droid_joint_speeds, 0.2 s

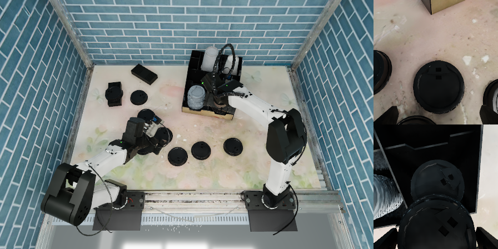R joints 33 110 90 -51 23 49, 400 -120 123, 45 -16 -88, -34 -94 0, 91. L joints -20 69 23 -2 12 14, 267 168 57, 53 -43 -73, -63 -78 0, 94. Camera -139 46 936, 47 -1 -88, 0 -100 1

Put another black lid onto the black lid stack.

[0.02, 0.01, 0.02, -0.02, 0.03, 0.02, 0.06, 0.01, 0.01, 0.00, 0.01, 0.01, 0.01, 0.00]
